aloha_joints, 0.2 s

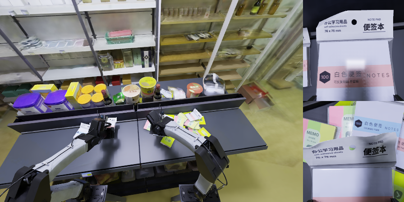R joints 38 101 74 -45 16 45, 334 -104 101, 40 -3 -92, -15 -99 -4, 76. L joints -15 77 42 -18 -9 -13, 336 246 98, 62 -1 -79, 1 -100 2, 76. Camera -48 -52 854, 65 0 -76, -1 -100 -1
[-0.269, 1.343, 0.732, -0.311, -0.160, -0.232, 0.83, 0.669, 1.769, 1.299, -0.790, 0.273, 0.785, 0.82]

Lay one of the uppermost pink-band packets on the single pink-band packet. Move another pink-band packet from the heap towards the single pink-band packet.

[-0.117, 1.278, 0.691, -0.301, -0.044, -0.074, 0.38, 0.778, 1.850, 1.414, -0.838, 0.364, 0.922, 0.37]
